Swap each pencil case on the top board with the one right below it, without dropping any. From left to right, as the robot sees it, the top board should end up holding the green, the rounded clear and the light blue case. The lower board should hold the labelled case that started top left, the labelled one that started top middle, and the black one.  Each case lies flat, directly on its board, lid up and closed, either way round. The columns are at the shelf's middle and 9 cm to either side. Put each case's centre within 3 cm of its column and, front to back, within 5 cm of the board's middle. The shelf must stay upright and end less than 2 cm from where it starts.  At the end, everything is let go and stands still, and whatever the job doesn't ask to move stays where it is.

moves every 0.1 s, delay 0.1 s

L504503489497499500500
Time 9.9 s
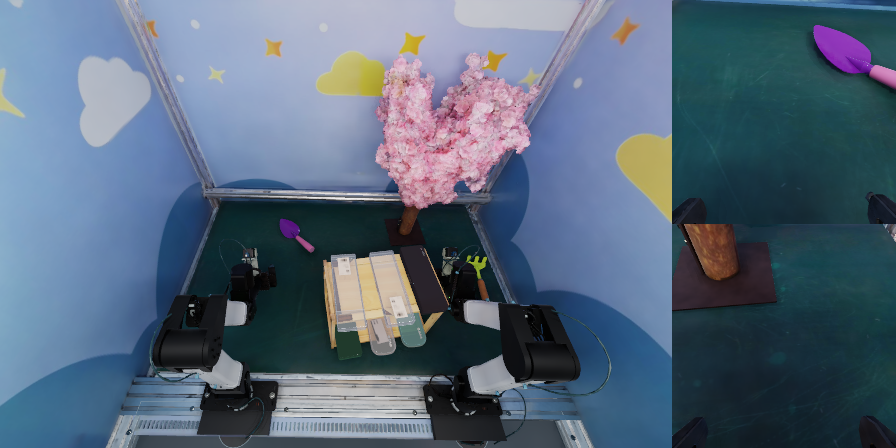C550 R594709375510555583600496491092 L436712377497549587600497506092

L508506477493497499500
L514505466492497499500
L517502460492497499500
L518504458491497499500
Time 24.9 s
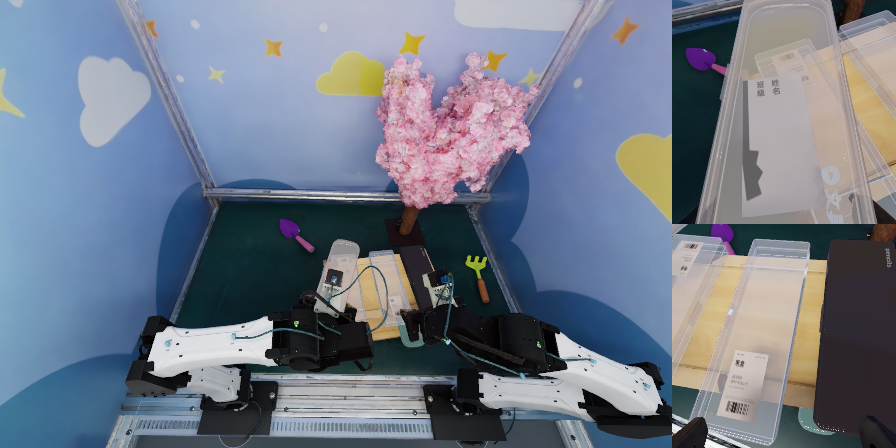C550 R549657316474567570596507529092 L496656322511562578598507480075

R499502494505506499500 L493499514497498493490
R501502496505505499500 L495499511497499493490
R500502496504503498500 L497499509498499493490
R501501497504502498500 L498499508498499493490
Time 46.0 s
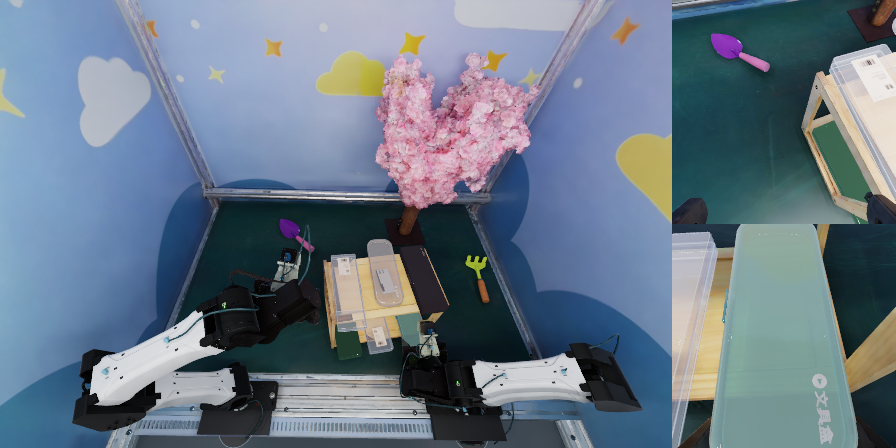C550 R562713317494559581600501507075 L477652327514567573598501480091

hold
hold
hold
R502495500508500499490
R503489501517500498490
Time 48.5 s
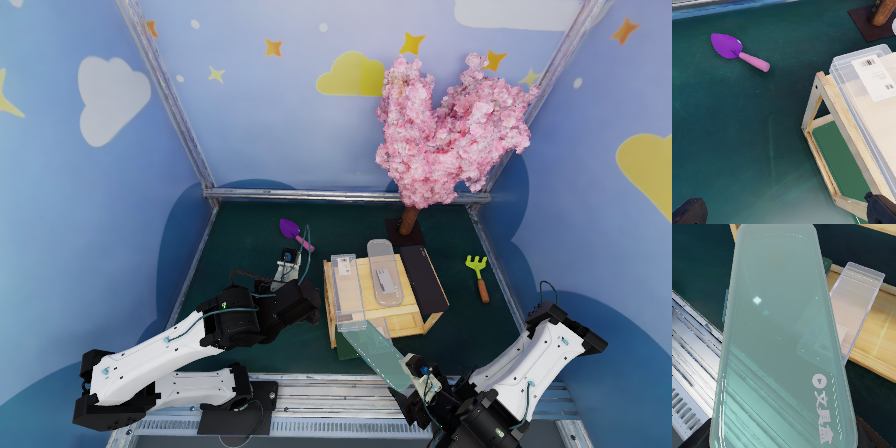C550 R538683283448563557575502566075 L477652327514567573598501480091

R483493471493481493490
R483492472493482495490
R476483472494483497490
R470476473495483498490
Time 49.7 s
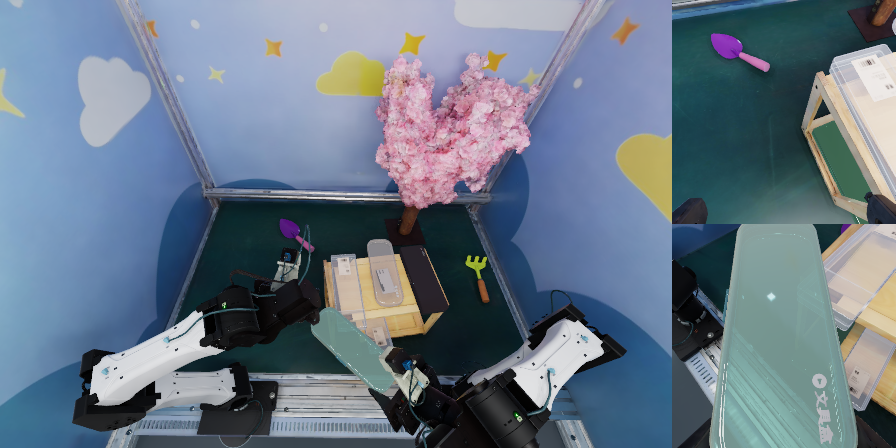C550 R525657285447561559575501566075 L477652327514567573598501480091

R511498541500523498490
R511500541500523498490
R510501541499523499490
R508500541499522500490
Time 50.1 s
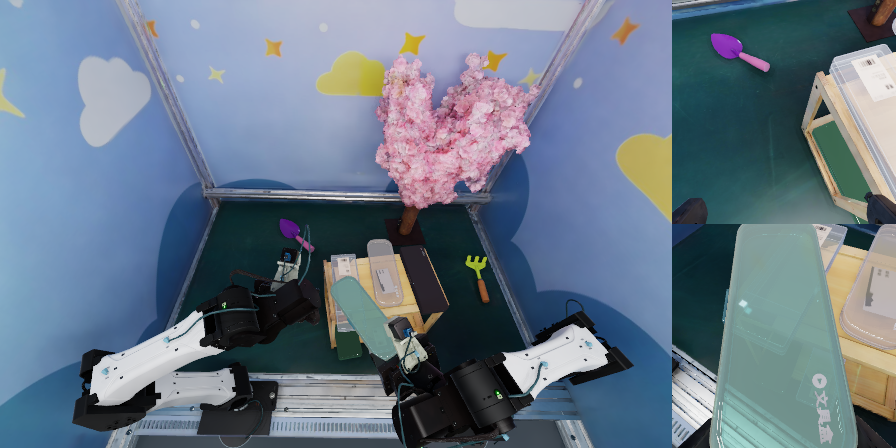C550 R529656299465561571590499544075 L477652327514567573598501480091

R507500542500521500490
R505501543500520501490
R501501529500513501490
R499502529500512501490
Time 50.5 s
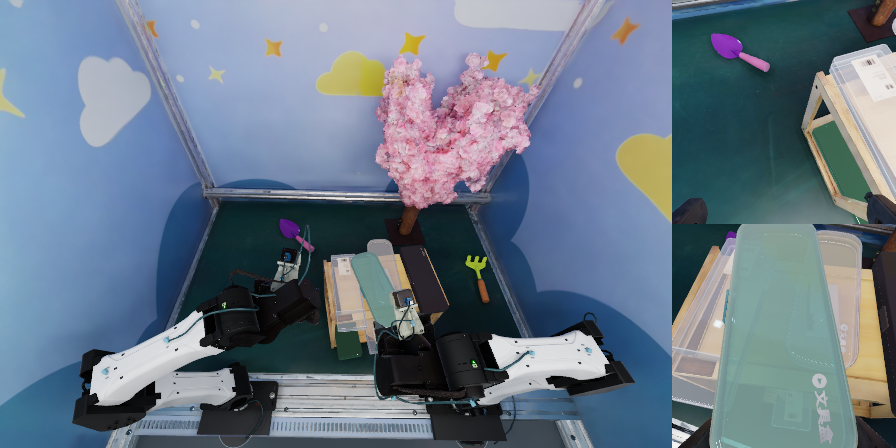C550 R534656313485561578598499520075 L477652327514567573598501480091

R499503532500512501490
R499503531500512502490
R499507530499511502490
R498511528499509502490
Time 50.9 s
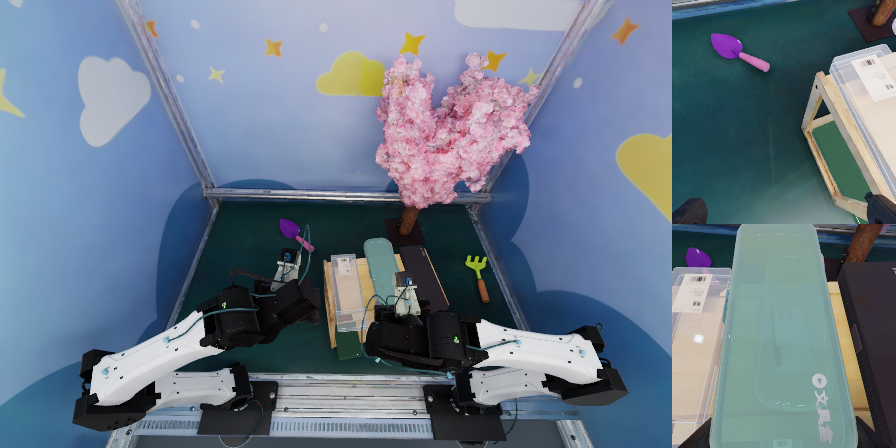C550 R536657323496560580600499506075 L477652327514567573598501480091

R496515521499505501490
R495519513
R494521503497499500490
R494520500496499501490
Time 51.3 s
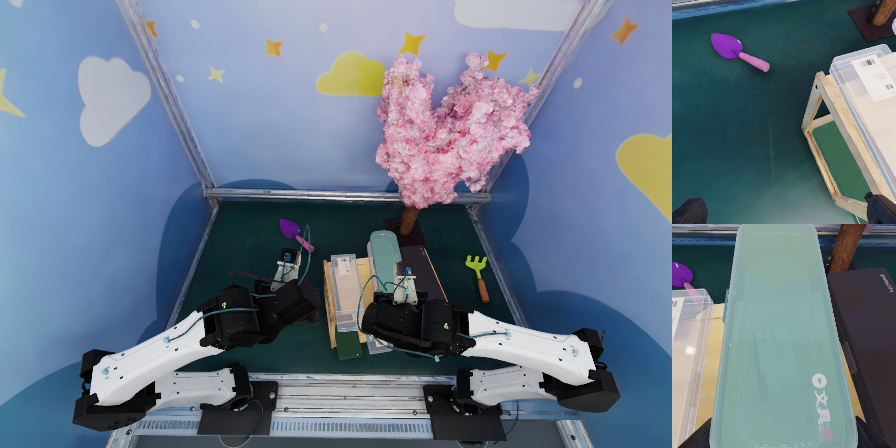C550 R537660329501560580600499499075 L477652327514567573598501480091

R494518499496499502490
R495518498495499501490
R497515498496499500490
R499512498496499500490
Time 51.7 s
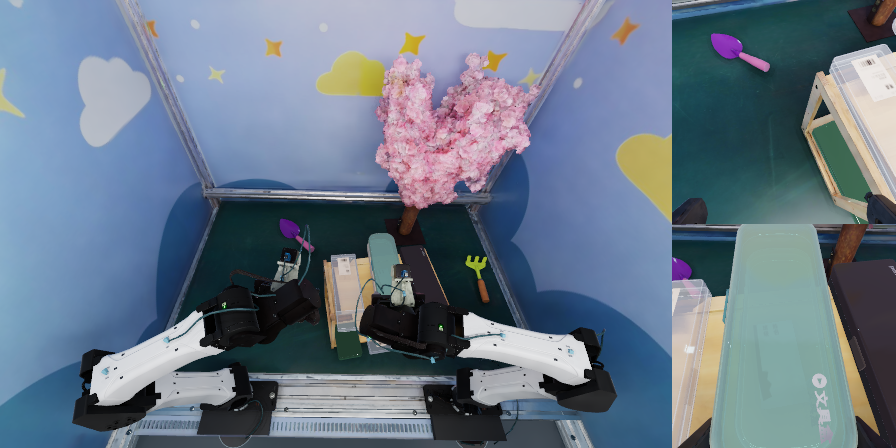C550 R537662329501560580600499499075 L477652327514567573598501480091

R499512499496499500490
R499511499496499500490
R498510498496499500518
R498510498496499500518
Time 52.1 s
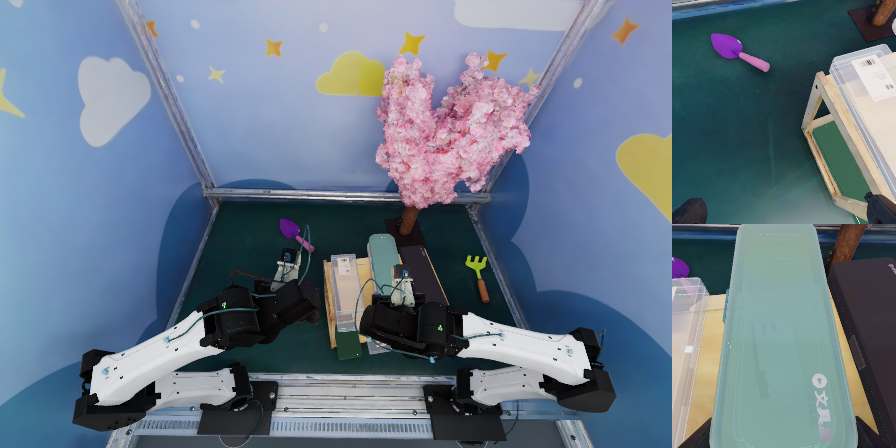C550 R537662329502560580600499499078 L477652327514567573598501480091

R498510498496499500514
R498510498496499500500
R501506496496499499500
R503501495496500498500
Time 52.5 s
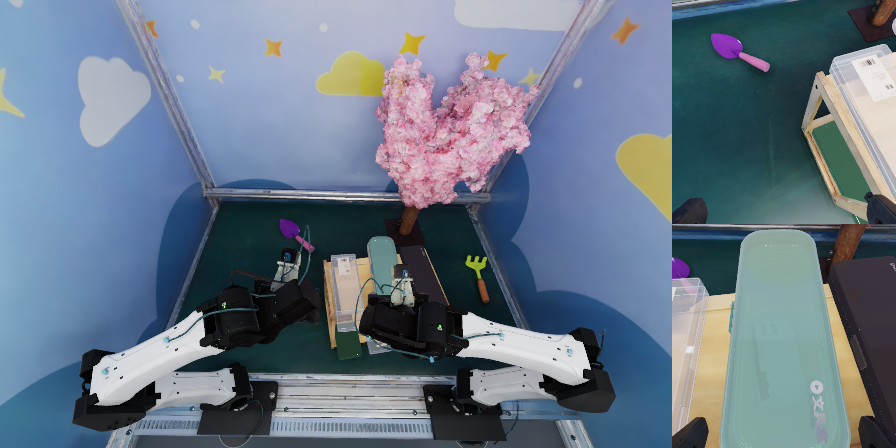C550 R537663329501561579600499499091 L477652327514567573598501480091

R503491493
R502482491498501500500
R508480489498499500500
R514485485496497498500
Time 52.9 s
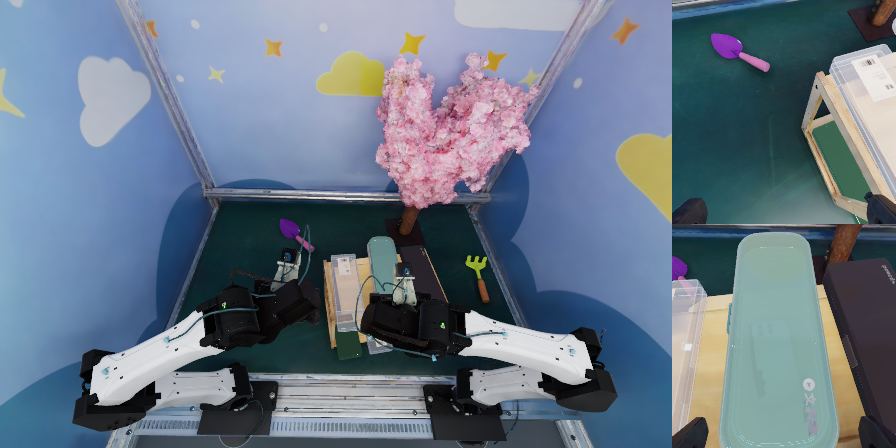C550 R537658328501561579600500499091 L477652327514567573598501480091

R529493483495494496493
R539494481494492497493
R535496484495493497500
R535504485495493495500
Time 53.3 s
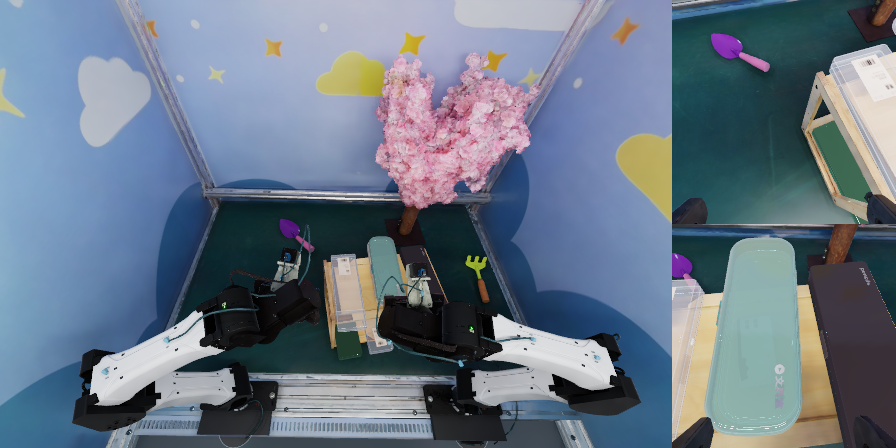C550 R547654323497563578600501503085 L477652327514567573598501480091

R530511487495493493500
R529514487495493494500
R526510489496494496500
R517507492496495496500
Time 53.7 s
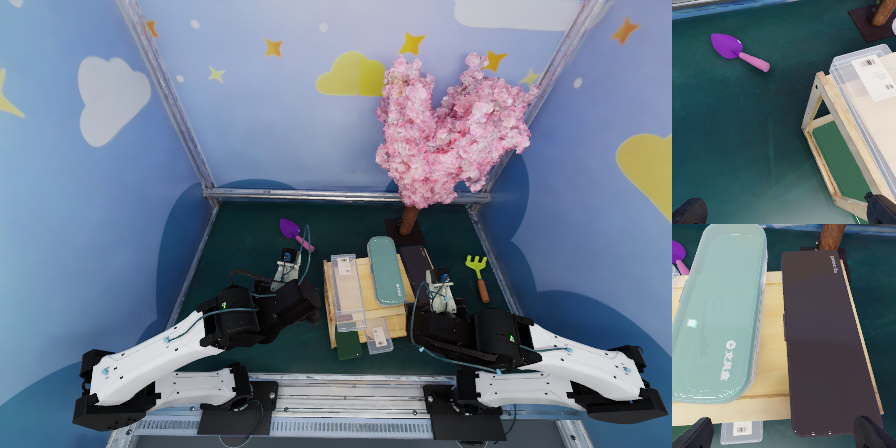C550 R557656320493565576600500509085 L477652327514567573598501480091

R513508494497497496500
R512508495498497497500
R512509496498498497500
R512507496498498498500
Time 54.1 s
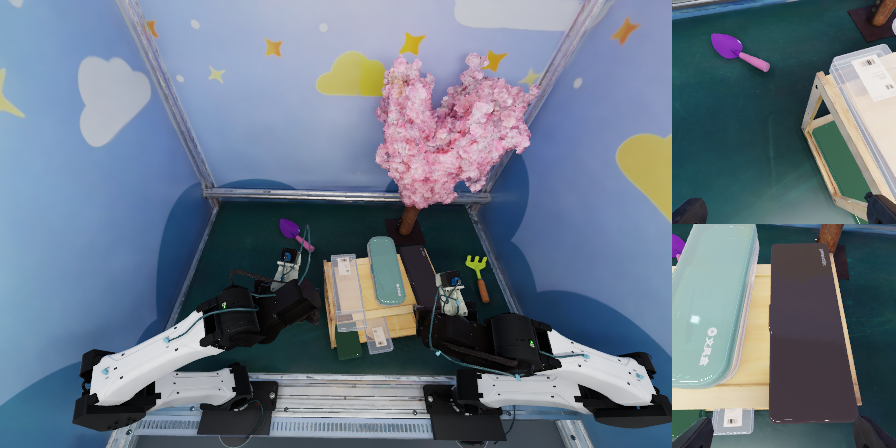C550 R560657319492565575599499511085 L477652327514567573598501480091

R511505497
R511506497498499499500
R510506497
R508507497498499498500
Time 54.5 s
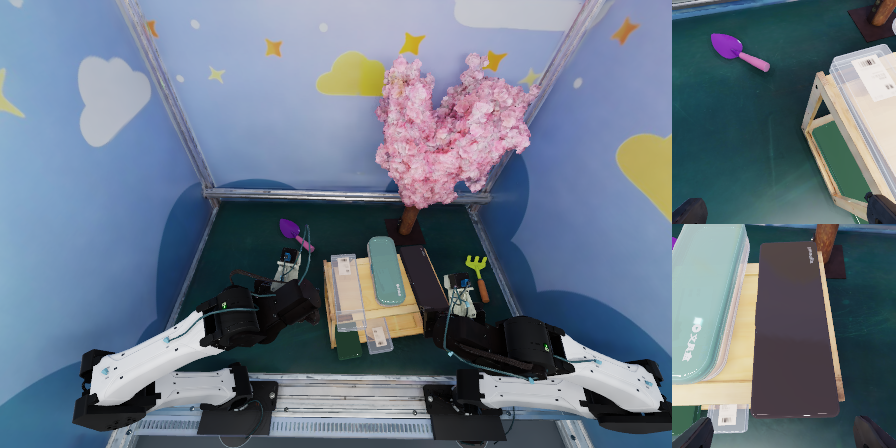C550 R563657318491564576599502510085 L477652327514567573598501480091

R505506497498498498500
R503505497498498498500
R501505497498499498500
R500504498498499498500
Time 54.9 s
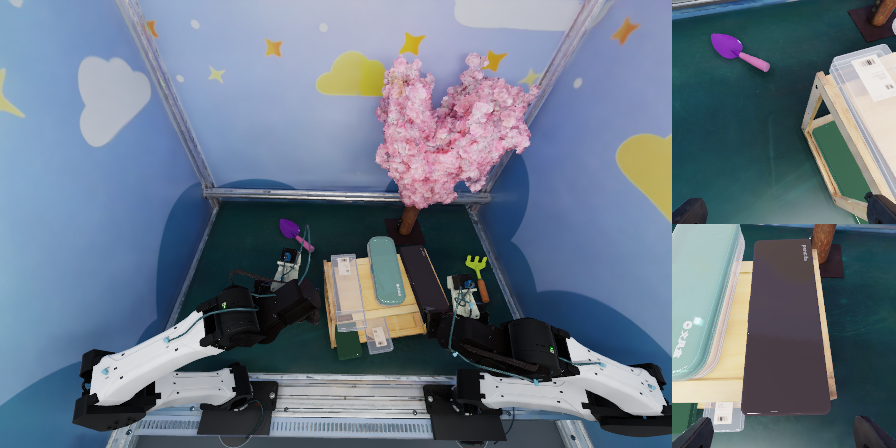C550 R565657318491564576599502511085 L477652327514567573598501480091

R500504498
R501504498
R500504498
R500504498
R500503499
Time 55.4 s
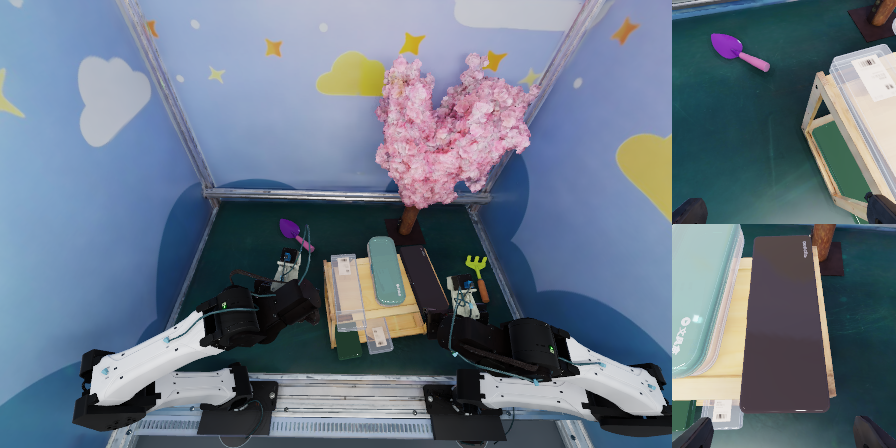C550 R565658318491565575599501511085 L477652327514567573598501480091

hold
hold
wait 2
R494499510504498501500
R489498519509496503500
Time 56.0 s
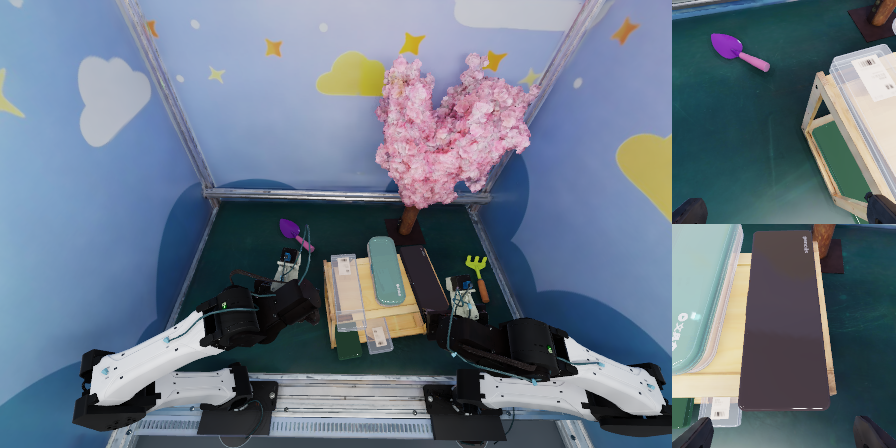C550 R565659318492566575599499512085 L477652327514567573598501480091

R488501524510496504500
R487500523511495506500
R487499517508495505500
R488499511506495505500
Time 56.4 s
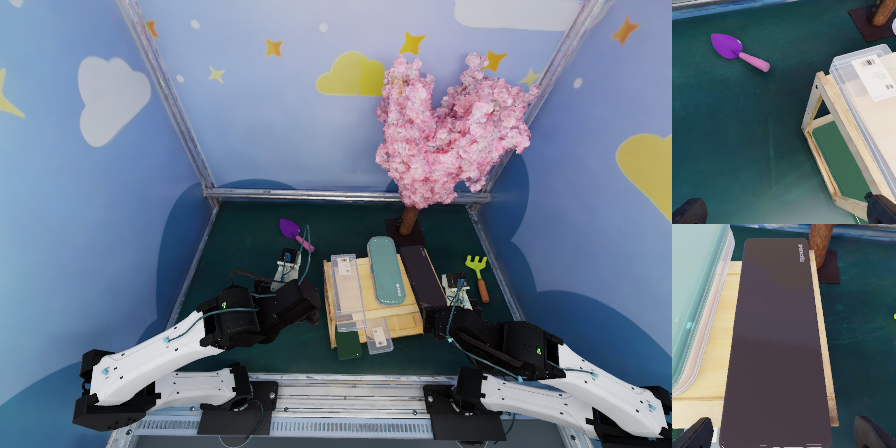C550 R565664324493561579599498511085 L477652327514567573598501480091

R489497507505497505500
R493499505504498505500
R496498504503500504500
R498498503503501504500
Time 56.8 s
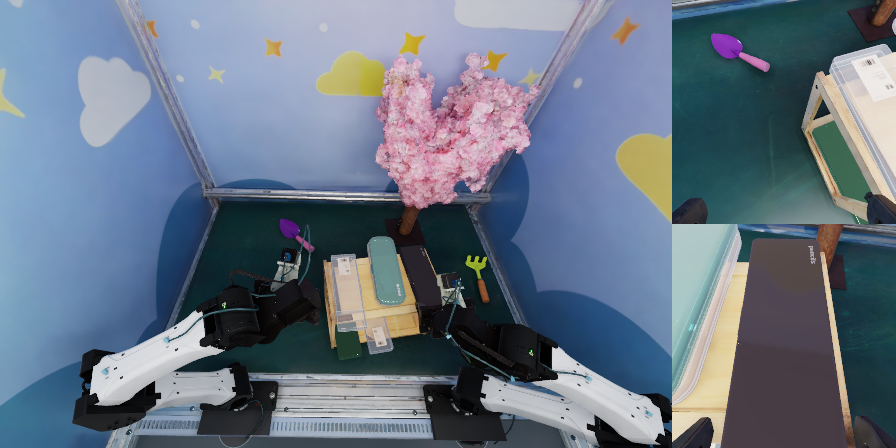C550 R564666325491560580599498513085 L477652327514567573598501480091

R498496503503500504500
R498496502502500504500
R498494502503500504500
R497493502502500504500
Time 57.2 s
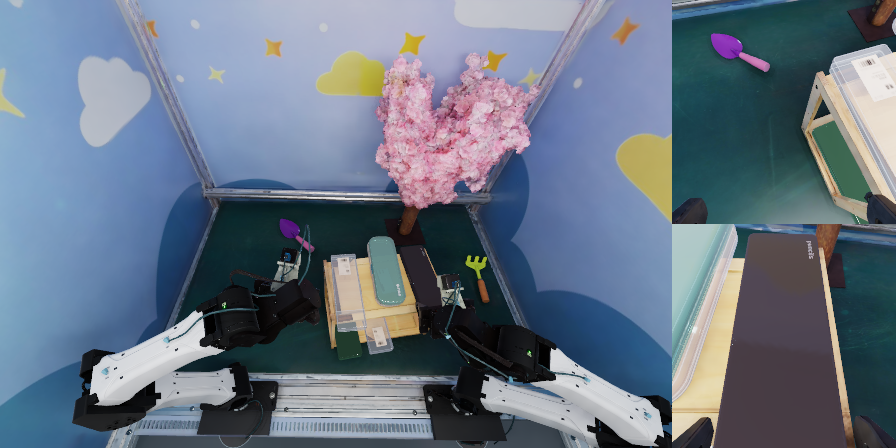C550 R564666325491560580599497513085 L477652327514567573598501480091

R497493502502500504500
R497493502503500504500
R497494502502500504488
R498495501502500503488
R498498501501500501494
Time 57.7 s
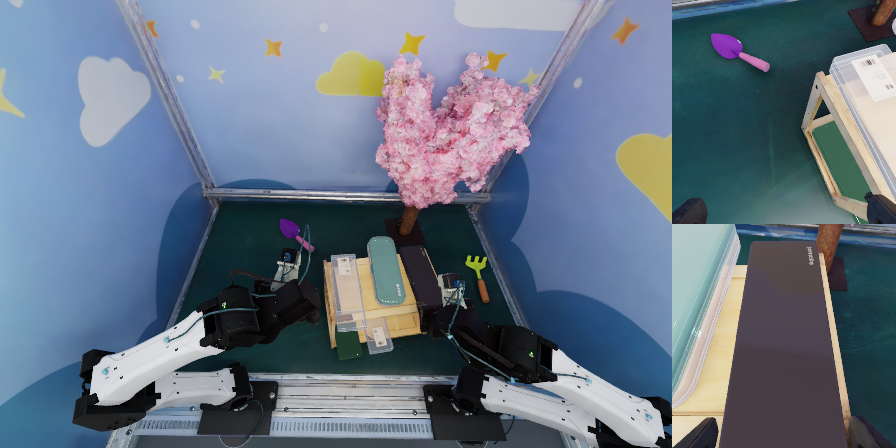C550 R564665326489558581599500513074 L477652327514567573598501480091

R498500501
R499502501501500501500
R499505501
R500506500
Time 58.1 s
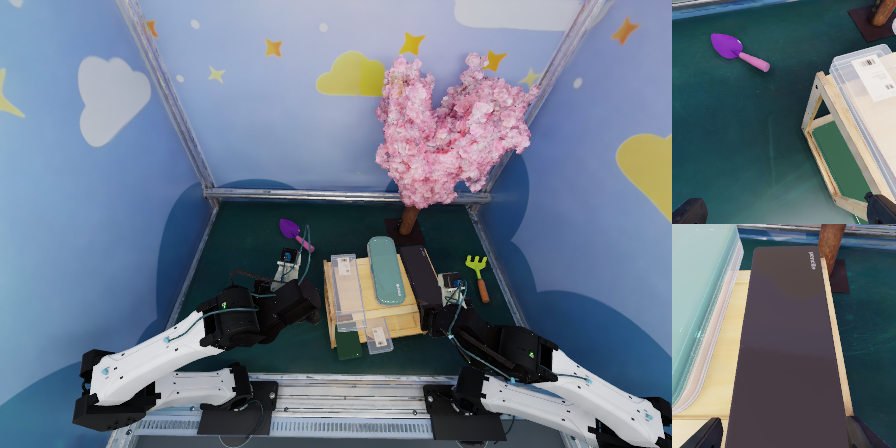C550 R563665326489557581599502513074 L477652327514567573598501480091

R501506500
R501504500500500499481
R502504499499500498481
R502505499499500498486
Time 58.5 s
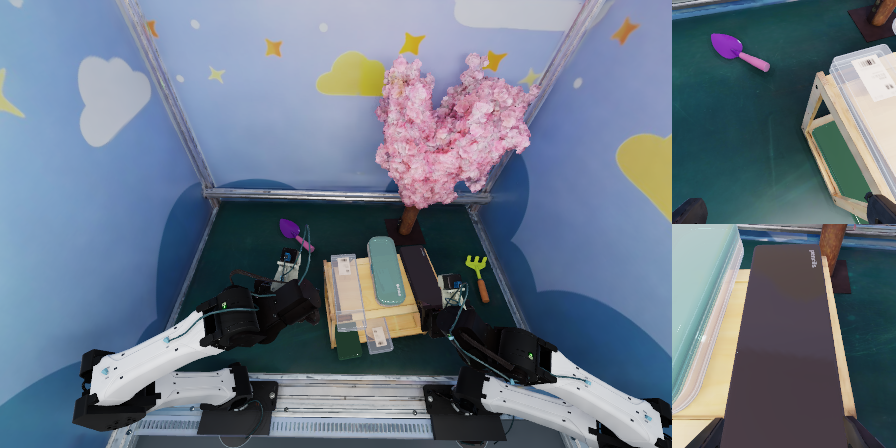C550 R563666326488557582599502513069 L477652327514567573598501480091

R502505499499501498487
R505500498499502497487
R507495496500504497490
R504486495501503497490
R500479493502501498490
R501481496
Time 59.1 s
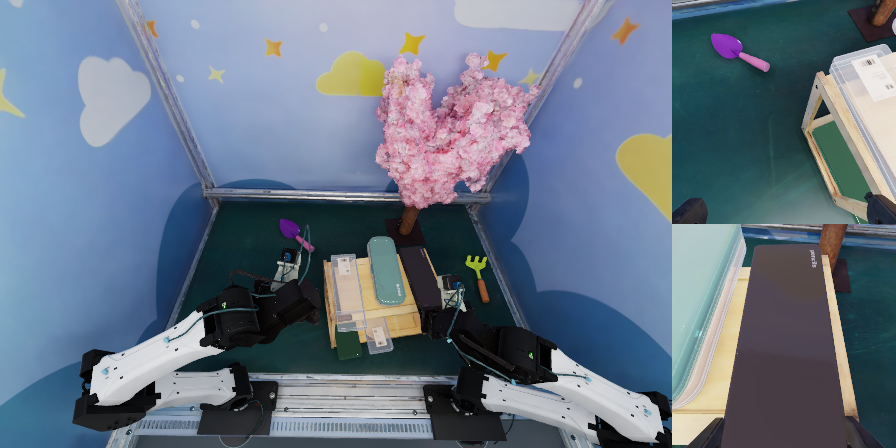C550 R562664324488558580599500515069 L477652327514567573598501480091

R504485500503503500490
R508490503503505500490
R507491503503504500490
R506490503503504501490
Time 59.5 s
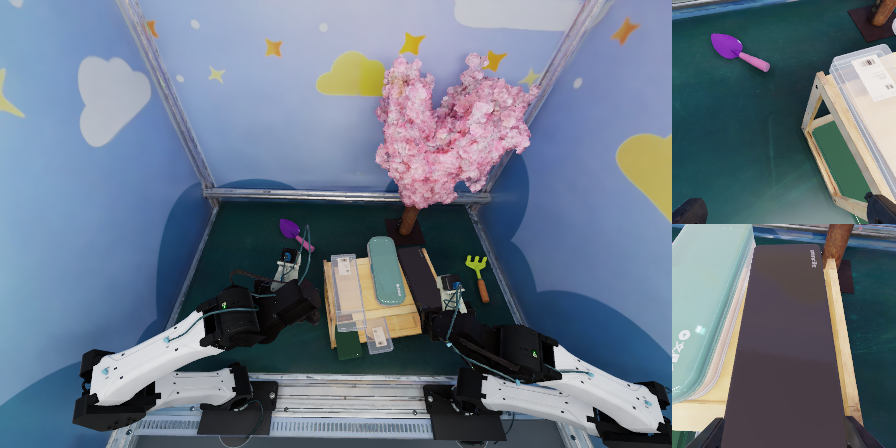C550 R561663323487558580599500516069 L477652327514567573598501480091

R505490503504504501490
R504491503503503501490
R503495502502502500490
R501498501
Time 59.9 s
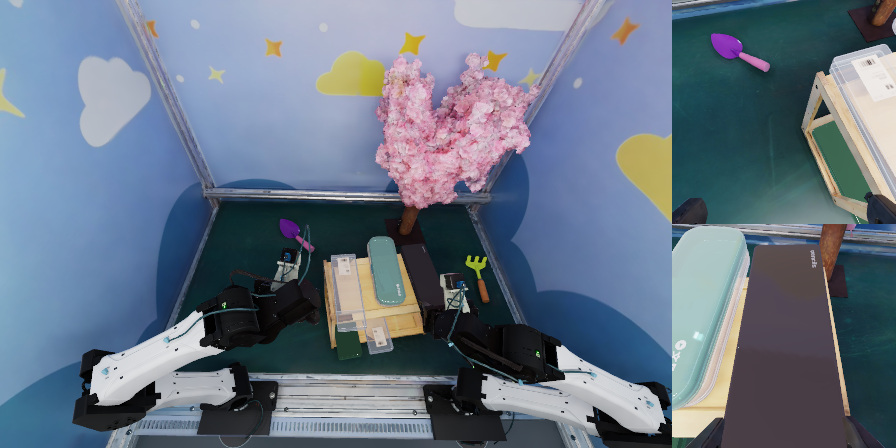C550 R563660324489556582599501513069 L477652327514567573598501480091

hold
hold
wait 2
R500492498500496499490
R501484495500491499490
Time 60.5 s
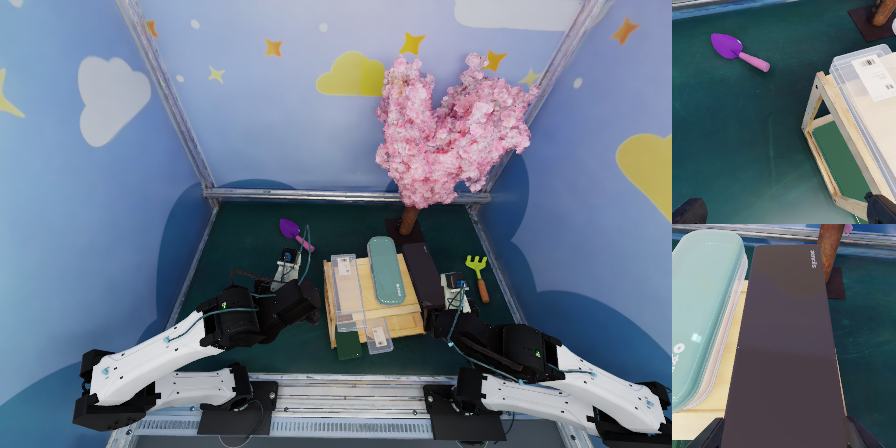C550 R563660324490556582599500512069 L477652327514567573598501480091

R493476490499485500490
R485475484497479501490
R476481477494476501490
R470489471491474500490
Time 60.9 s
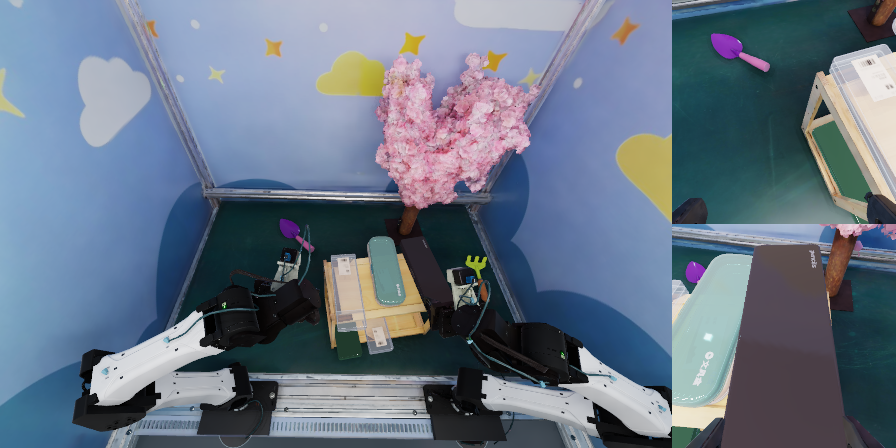C550 R560649321475554580596504528069 L477652327514567573598501480091

R467497464492475500490
R468501461493477501490
R473504457495479503490
R481504460497484505490
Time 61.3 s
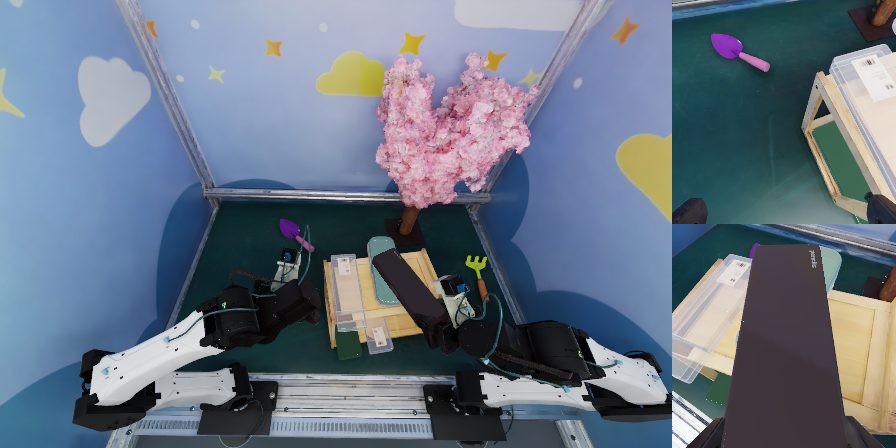C550 R549648309454558567585506553069 L477652327514567573598501480091

R488503468499490505490
R491505470499492507490
R492506470500493507490
R491507468500492508490
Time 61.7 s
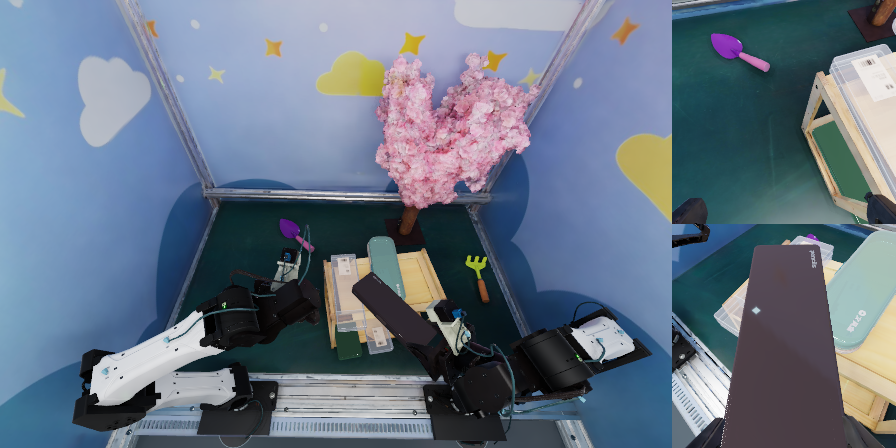C550 R542649294436555554571514570069 L477652327514567573598501480091

R493513469501493507490
R494519469502493507490
R495521468502492507490
R497516479502496506490
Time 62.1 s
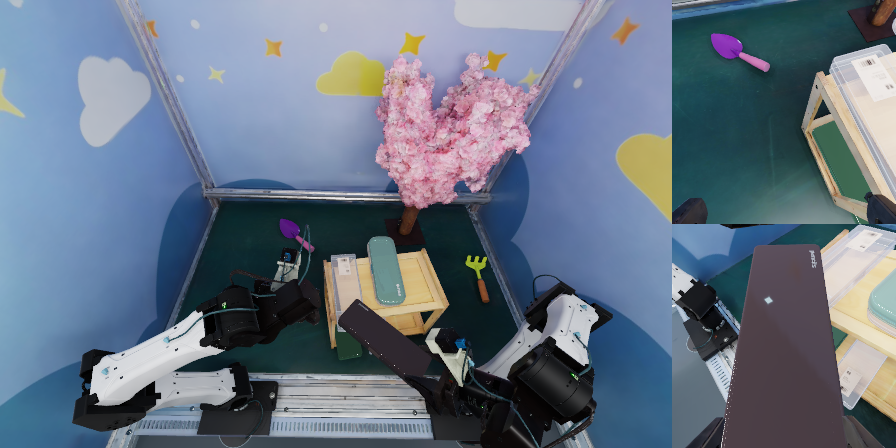C550 R539652282427552544560518578069 L477652327514567573598501480091

R499520482501498505490
R501526482500498503490
R502532479500496502490
R506538486500499499490
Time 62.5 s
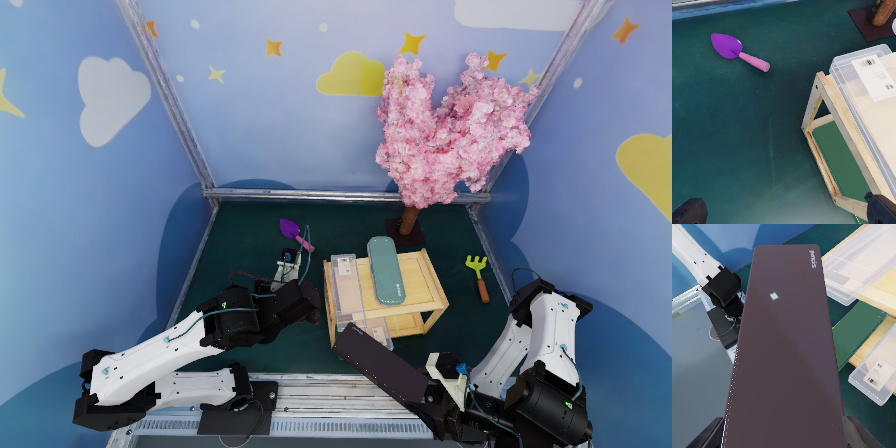C550 R539659274423550539554521581069 L477652327514567573598501480091

R508541494499502497490
R511545498499504495490
R509534501500504496490
R511536508501507494490
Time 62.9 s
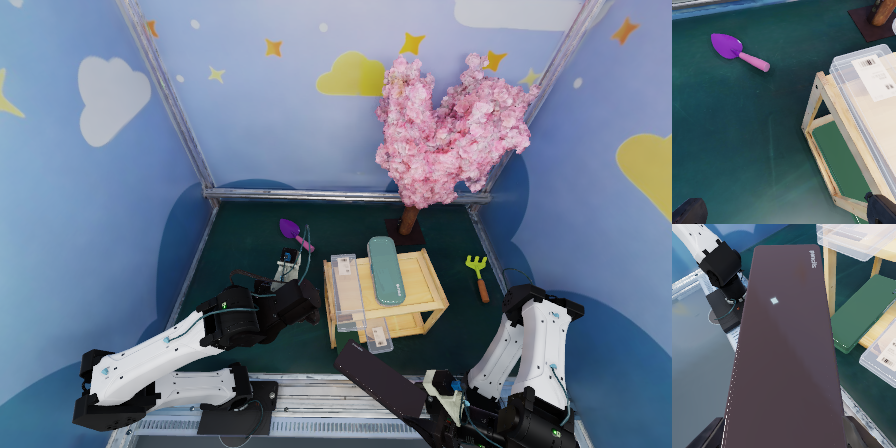C550 R540670270424552539556522580069 L477652327514567573598501480091

R513539516502510493490
R515542520503510492490
R517540528505513492490
R517536535505516492490
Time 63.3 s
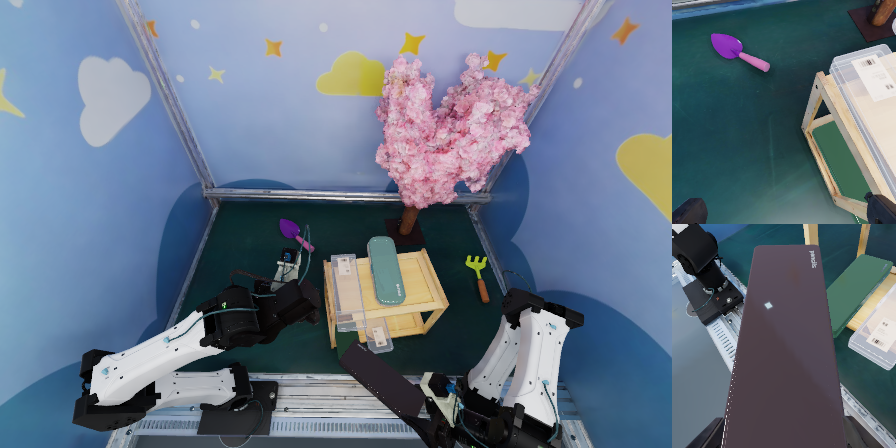C550 R542680273429554545563520575069 L477652327514567573598501480091

R516530536506516493490
R514525537507518492490
R512521536509518491490
R509520538510521489490
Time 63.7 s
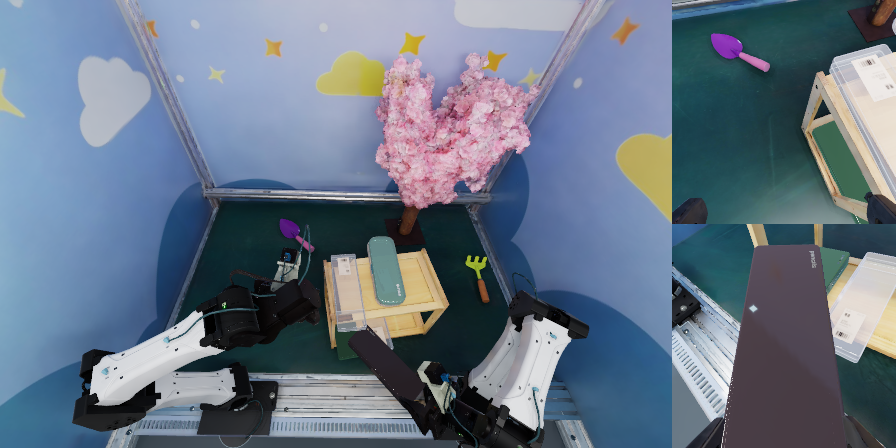C550 R545686283441555560577516561069 L477652327514567573598501480091

R508519537511520488490
R507520539511520488490
R507520541511519487490
R510519541511516488490
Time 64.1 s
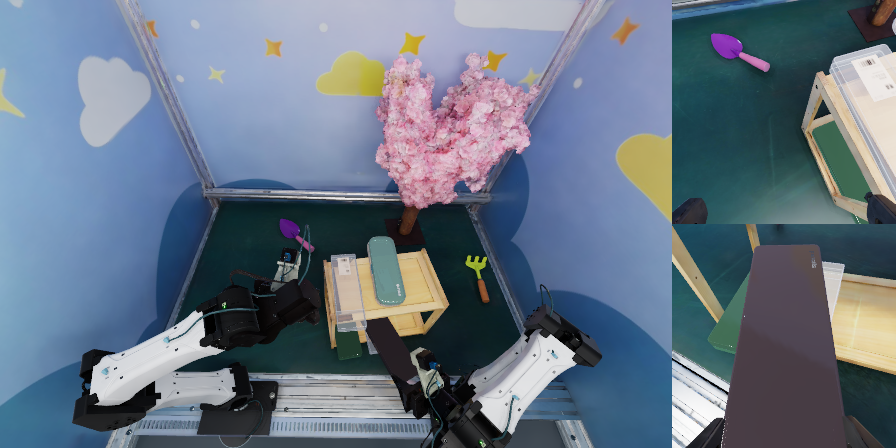C550 R545692295465554577592506538069 L477652327514567573598501480091

R510517537510512490490
R512516533509509491490
R513516531508508491490
R517518528506506492490
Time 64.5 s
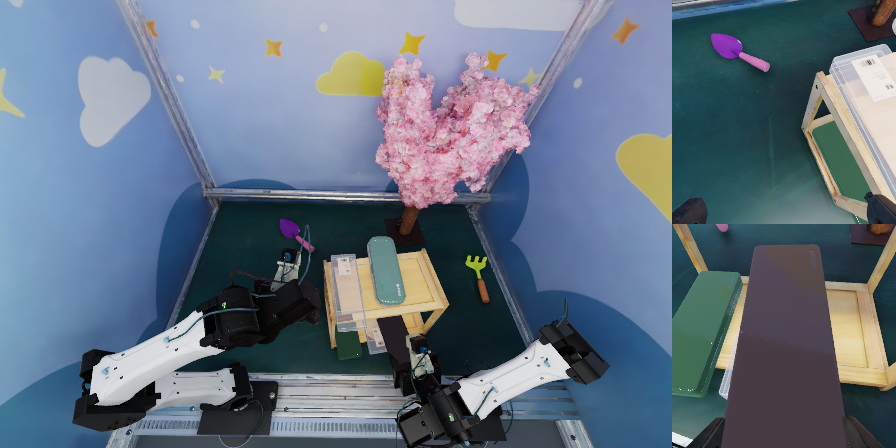C550 R548697306481552583598501521069 L477652327514567573598501480091

R520520525505505493490
R523524520502503495490
R524525515500502497490
R519519510500500497490
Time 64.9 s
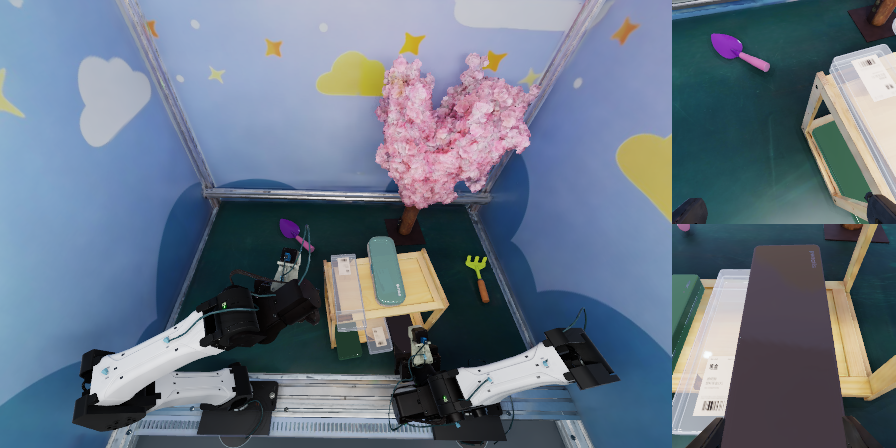C550 R554704313488552585599501513069 L477652327514567573598501480091

R514521506498500498490
R511523504496499498490
R512524503495499497490
R509519505496499496490
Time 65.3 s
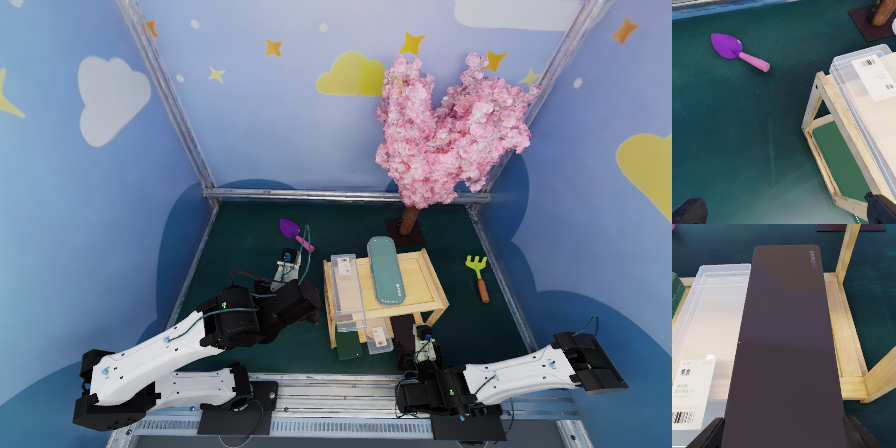C550 R556708314488552584599504512069 L477652327514567573598501480091

R505513507496498495490
R505511506497497495490
R505513503497496495490
R505516499496496494490
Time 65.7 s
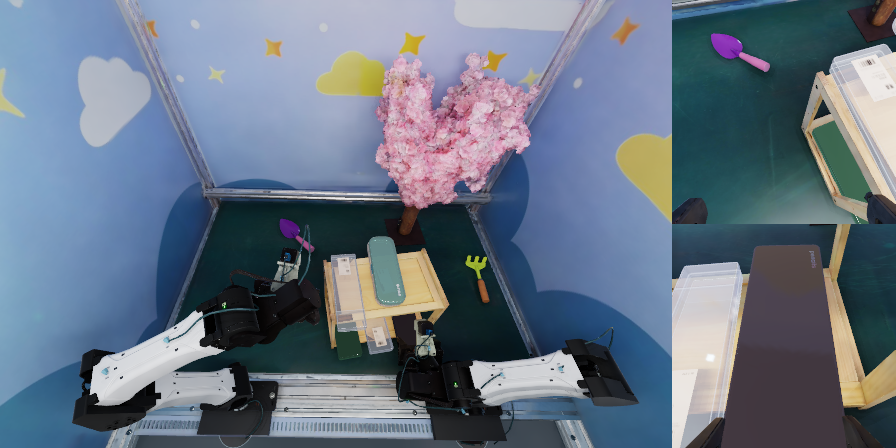C550 R557708317489553584599506510069 L477652327514567573598501480091

R506519498495497493490
R507519498494498494490
R509517498496499494490
R510513498498499494490
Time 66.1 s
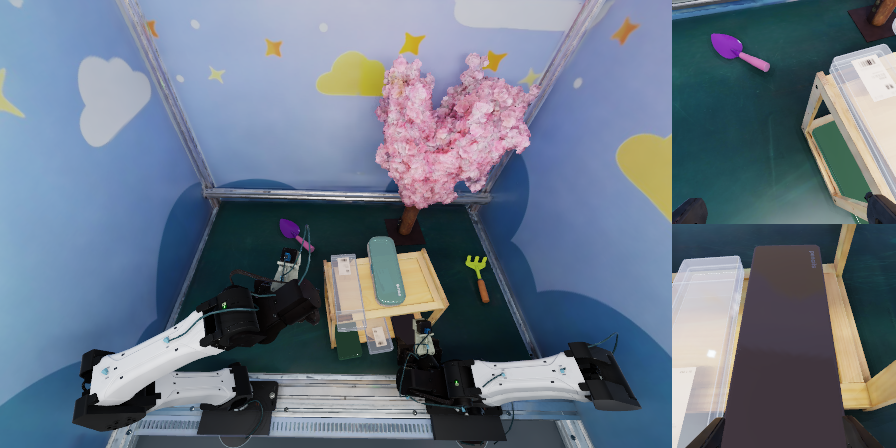C550 R557710318489555583599505510069 L477652327514567573598501480091

R509511498498499495490
R509511498498499495490
R509511498498499495490
R509511498498499495490
R509511498498499495490
R509511498498499495490
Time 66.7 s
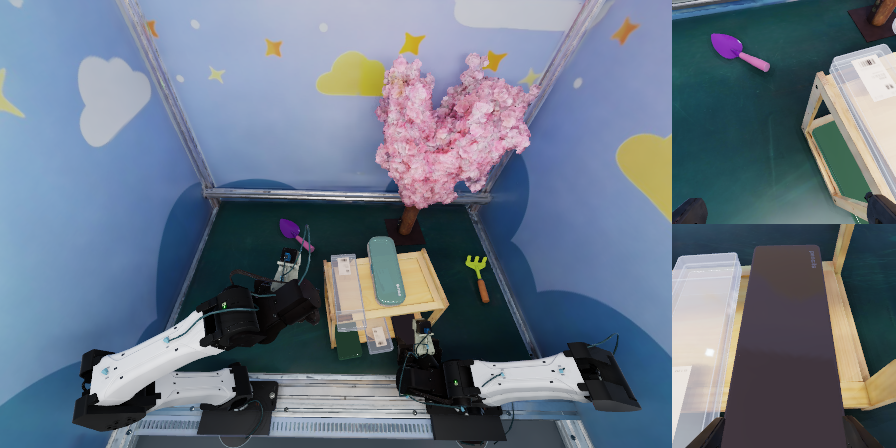C550 R557711318489556582599503510068 L477652327514567573598501480091

R507509498498499496490
R504505499
R503503499
R502502499
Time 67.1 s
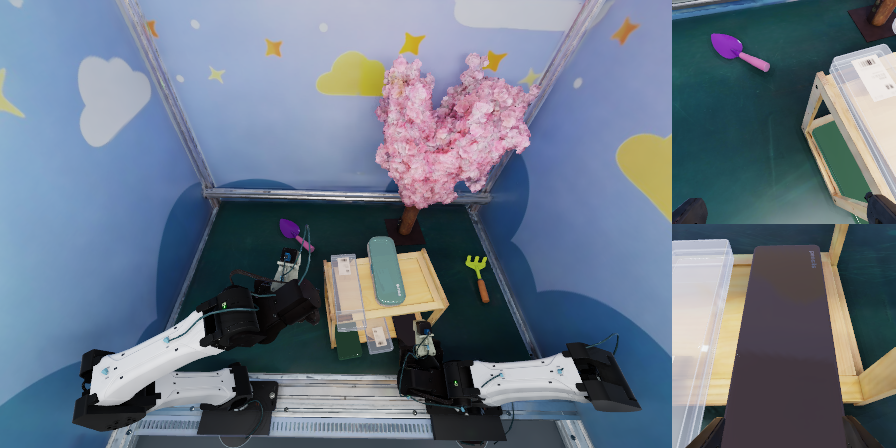C550 R559713317491557582599501511068 L477652327514567573598501480091

R502501499
R502501499
hold
R501501500500500500517 L500502497500499500500
R501501500500500499517 L500503493500497500500
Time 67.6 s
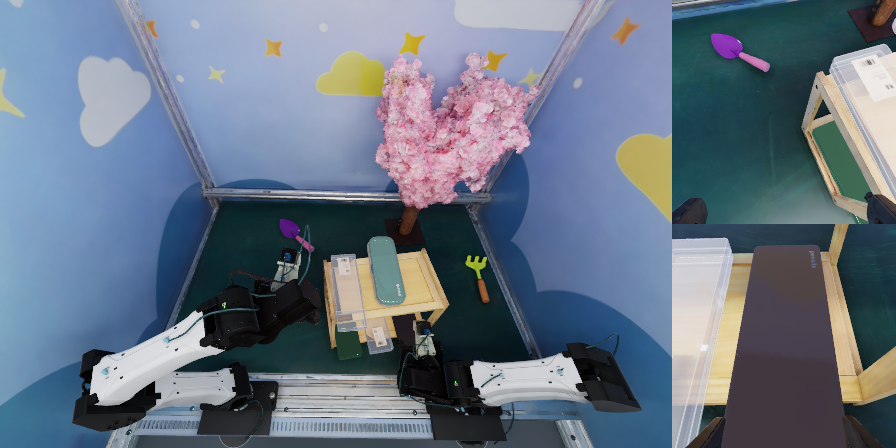C550 R559713317491557582599500511072 L477652327514567573598501480091

R502501500500500499512 L503505489500497500500
R502500500 L506507487500497500500
R503495498500502500500 L508508485500496500500
R505491496501503500500 L509509484500496499500
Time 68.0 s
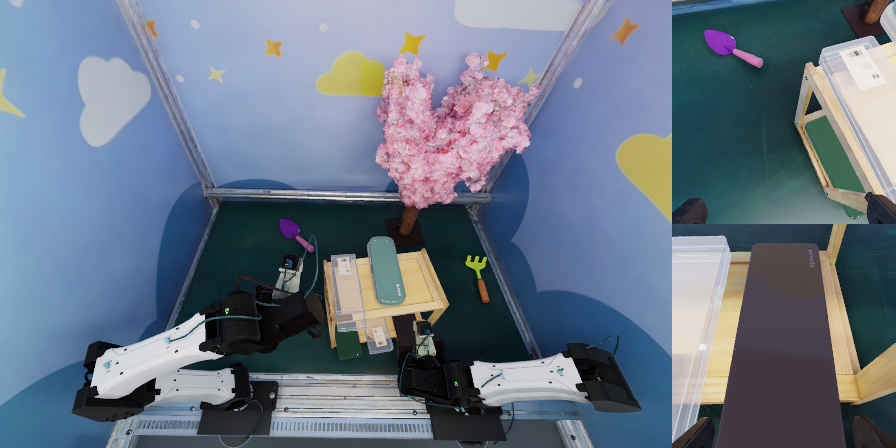C550 R560713317491557581599500511084 L480653322516567572598499479091

R501485492501503501500 L510510483500496499500
R494477489502503502500 L510510484500496498500
R485470487504502502500 L512513480500496498500
R479467487505501501500 L515515478500496498500
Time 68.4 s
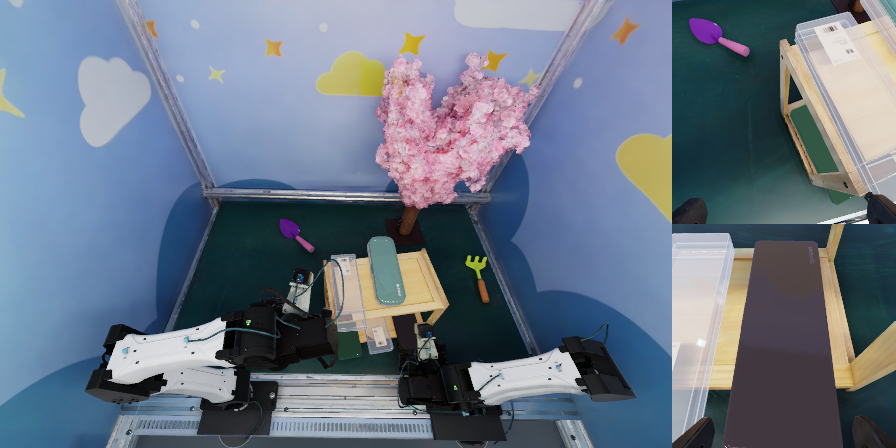C550 R558710313491559581599499512084 L486656315519568571597497478091

R483472491505501502500 L511514483501496499500
R488470495503500501508 L512517484501495498500
R493467497502499499508 L514520483501495497500
R492464497501497496505 L517522481501496497500
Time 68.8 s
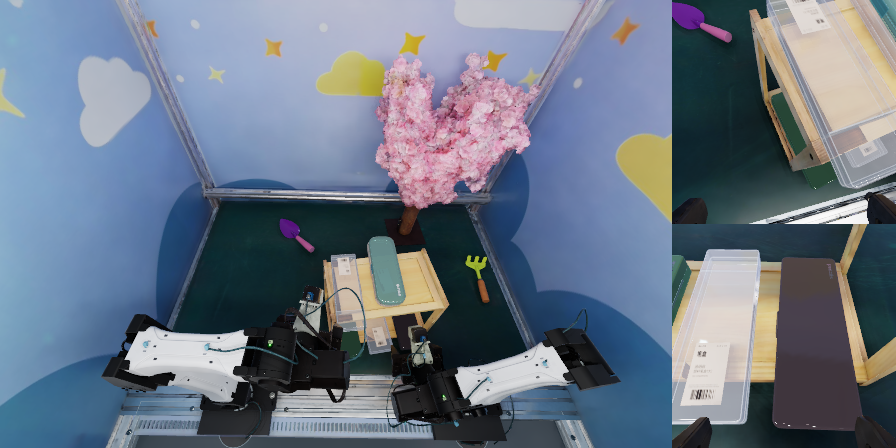C550 R552702310491558581599498513091 L492662307520569570597494478091

R493461498500497496500 L519528481501496497500
R496460500499497496500 L519530483501495497500
R498458501498498496500 L520533484502495496500
R500469501498498496500 L515524489502496497500
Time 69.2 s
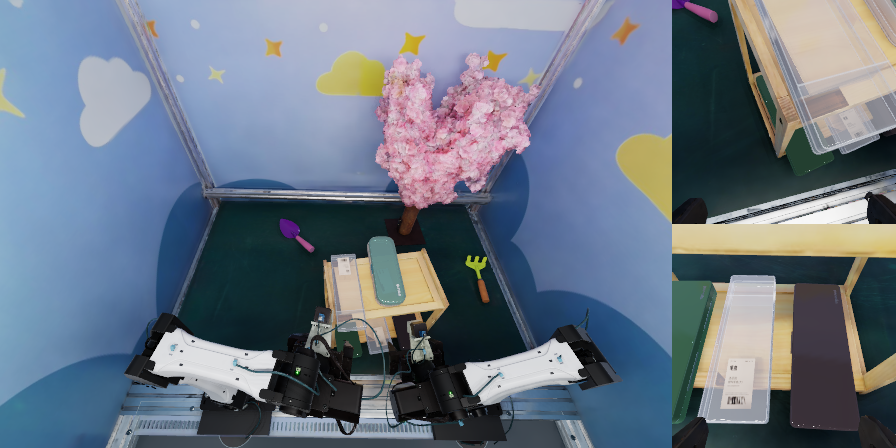C550 R548688309488558580599500515091 L499673299520569570598493479091

R500471503497499495500 L514526490502496497500
R499470504497499495500 L514528490503495497500
R495461505497500497500 L516536487503495499500
R495468503497499498500 L512530490503495500500
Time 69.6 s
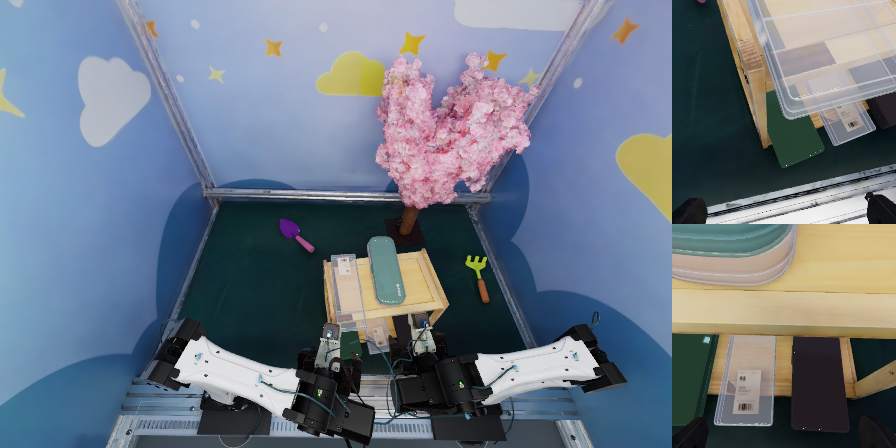C550 R547678311488560579599500514091 L504683295518568571598493482091

R494471504497500497500 L512530494502494499500
R493473506497500495500 L512532496502493499500
R488467508497501497500 L513539495502492501500
R490473507498500498500 L510533496502494502500
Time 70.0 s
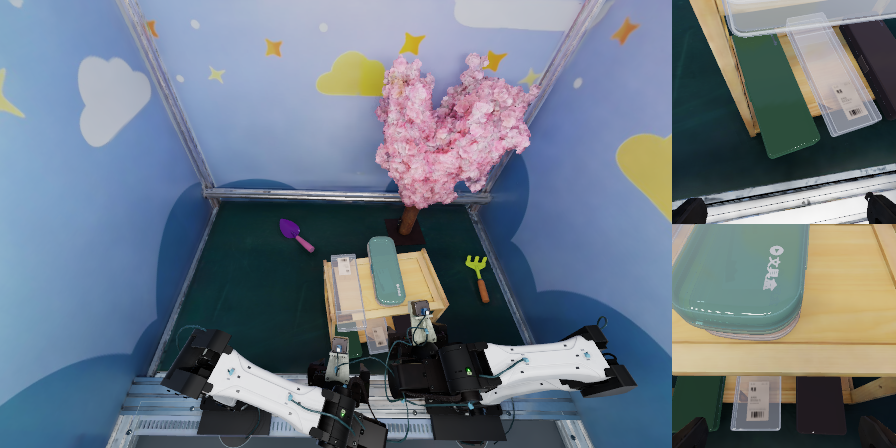C550 R545670313491561578599499512091 L508692293514568572599493487091

R489475509498500498500 L509533500501493501500
R489478510497500497500 L507531503500492501500
R486477511497500499500 L506533505500491502500
R486479510 L505531505500491503500
